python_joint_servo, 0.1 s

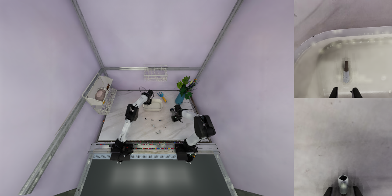R joints 10 93 48 -35 -3 -13, 285 -249 14, 15 7 -99, 38 -93 -1, 25. L joints -28 141 128 -61 -8 -23, 487 60 54, 30 -2 -95, -8 -100 -1, 18. Camera -127 70 919, 63 0 -77, 0 -100 0
right.servo_j([0.170, 1.627, 0.835, -0.610, -0.048, -0.223])
right.gripper.move(0.025)
left.servo_j([-0.490, 2.466, 2.233, -1.060, -0.138, -0.397])
left.gripper.move(0.018)

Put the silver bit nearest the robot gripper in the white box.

right.servo_j([0.171, 1.641, 0.818, -0.560, -0.048, -0.224])
right.gripper.move(0.024)
left.servo_j([-0.501, 2.382, 2.226, -1.124, -0.140, -0.413])
